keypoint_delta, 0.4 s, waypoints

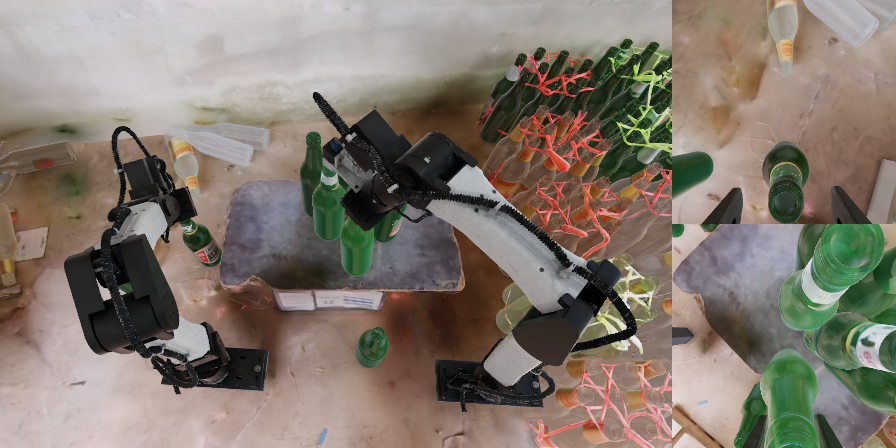R 40 624 352, -29 92 28, 70 0 71, 28. L -374 813 460, -18 83 53, 94 -1 34, 56. Camera 871, 0 89 45, 100 0 0

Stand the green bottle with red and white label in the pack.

R494488502502490531462491491 L499500499506501500497500499
